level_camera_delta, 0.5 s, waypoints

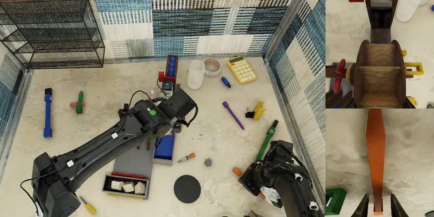R 280 809 172, -19 96 19, -72 -1 -70, 32. L 3 662 334, 6 85 52, 99 1 -12, 58. Camera 827, -1 87 49, 100 1 0

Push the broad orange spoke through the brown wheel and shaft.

R500497499499499499468 L500500500500500500459
